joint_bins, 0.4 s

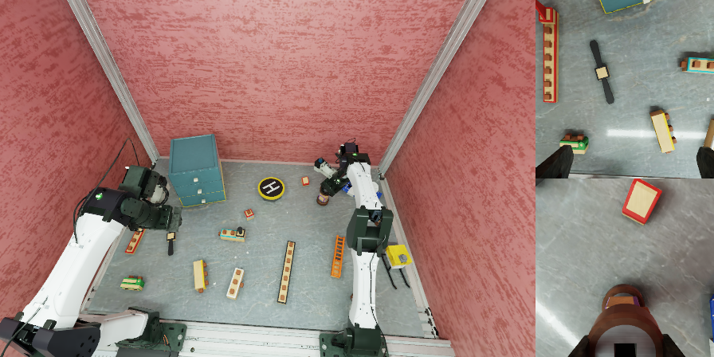R joints -1 144 141 -72 -16 -45, 540 -267 95, 24 25 -94, 73 -69 0, 50. L joints -8 73 85 -80 -3 -8, 261 278 259, 36 1 -93, 0 -100 0, 94. Camera -78 -48 896, 63 3 -77, 6 -100 1

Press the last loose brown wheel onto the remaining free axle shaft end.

128 128 128 128 128 128 23 128 128 128 128 128 128 255
